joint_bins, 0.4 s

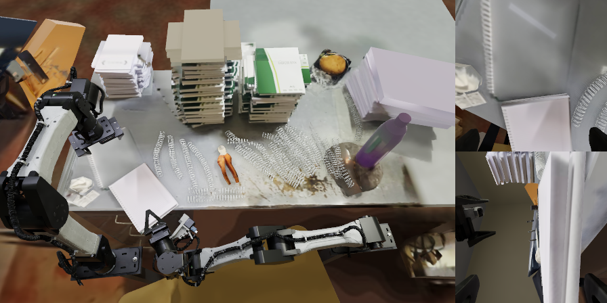R joints 93 177 141 39 70 91, 119 257 33, 92 40 1, -1 6 -100, 93. L joints -5 96 89 -75 -5 -33, 330 384 166, 14 7 -99, 47 -88 0, 94. Camera -144 24 911, 48 -3 -88, -9 -100 -1

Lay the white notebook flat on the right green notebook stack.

128 126 124 131 127 127 254 128 128 128 128 128 128 255
